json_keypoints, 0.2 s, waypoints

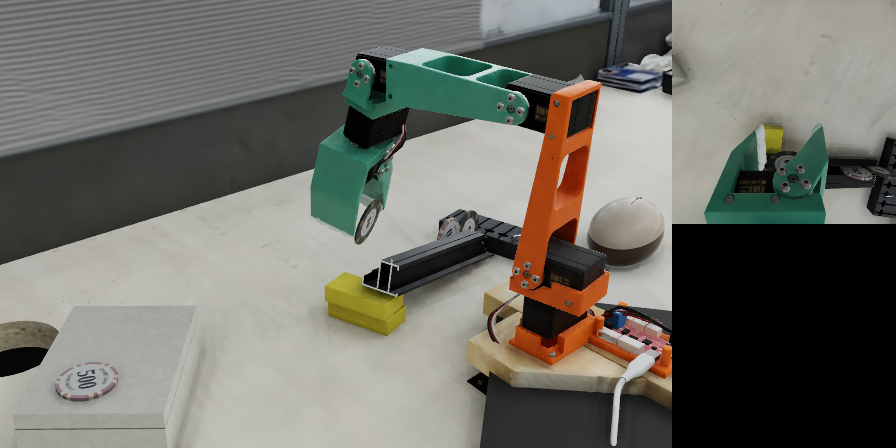R 161 -88 88, 24 -15 -96, -25 -96 9, 37. Camera 20 499 352, 22 -88 -42, -97 -24 -1
{"arm": {"points": [132.9, -69.5, 203.2, 168.6, -60.3, 85.4, 154.2, -115.4, 90.6]}}

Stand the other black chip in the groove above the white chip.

{"arm": {"points": [131.4, -88.7, 200.4, 151.6, -93.3, 81.8, 145.5, -112.3, 83.2]}}
